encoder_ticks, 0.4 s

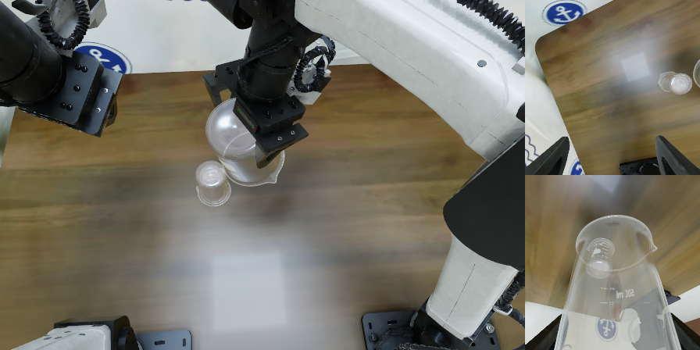R joints 38 110 109 -86 -16 97, 259 34 181, -14 24 -96, -85 -52 -1, 87. L joints -2 77 90 -83 -2 19, 268 226 258, 34 2 -94, -33 -93 -14, 80. Camera -5 45 608, 43 -6 -90, -8 -100 3
2484,3298,3283,1067,1866,3154,87,2027,2922,3070,1103,2025,2269,80

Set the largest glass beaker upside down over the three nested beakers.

2490,3356,3325,1099,1746,3168,77,2027,2922,3070,1103,2025,2269,80
